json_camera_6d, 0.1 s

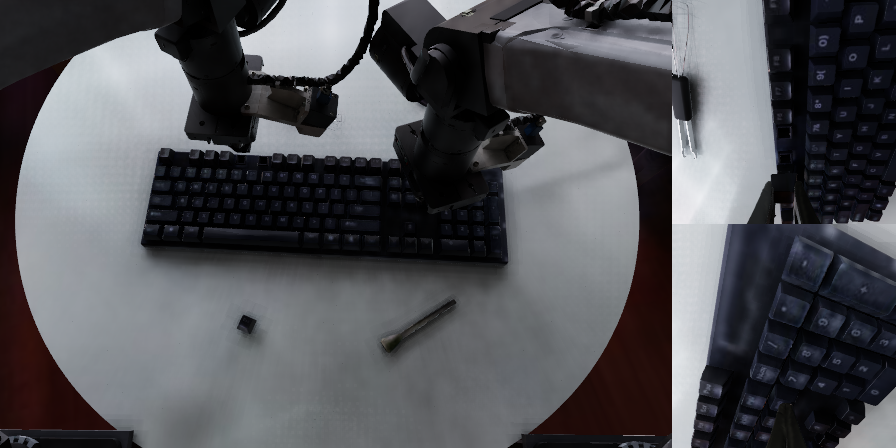R 107 -33 561, 0 39 92, 31 88 -37, 0. L -112 -100 558, 0 37 93, -9 93 -37, 15. Camera 549, 0 -38 -93
{"right": {"position": [0.107, -0.033, 0.561], "rotation": [0.951, -0.285, 0.119, 0.309, 0.878, -0.367], "gripper": 0.000}, "left": {"position": [-0.112, -0.100, 0.558], "rotation": [0.996, 0.082, -0.032, -0.088, 0.926, -0.368], "gripper": 0.015}}

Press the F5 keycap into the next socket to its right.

{"right": {"position": [0.105, -0.025, 0.586], "rotation": [0.953, -0.281, 0.114, 0.303, 0.878, -0.371], "gripper": 0.000}, "left": {"position": [-0.100, -0.096, 0.568], "rotation": [0.997, 0.070, -0.016, -0.071, 0.921, -0.383], "gripper": 0.000}}
